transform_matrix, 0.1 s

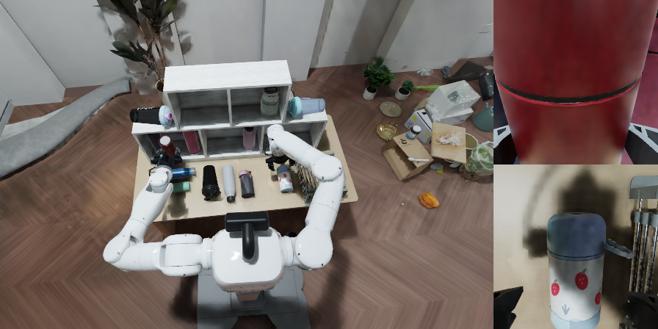R 489 -198 126, -7 -20 -98, 8 -98 19, 79. L 579 374 194, 95 1 -32, 1 -100 -1, 63. Camera -185 7 1361, 50 -2 -87, -3 -100 0
right matrix: 0.995 0.075 -0.068 0.489 0.061 -0.978 -0.199 -0.198 -0.081 0.194 -0.978 0.126; gripper: 0.079
left matrix: 0.322 0.014 0.946 0.579 0.000 -1.000 0.015 0.374 0.947 -0.005 -0.322 0.194; gripper: 0.063

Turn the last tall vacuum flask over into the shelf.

right matrix: 0.993 0.080 -0.083 0.486 0.059 -0.971 -0.233 -0.204 -0.099 0.227 -0.969 0.089
left matrix: 0.322 0.016 0.947 0.614 0.005 -1.000 0.015 0.374 0.947 0.000 -0.322 0.192; gripper: 0.022
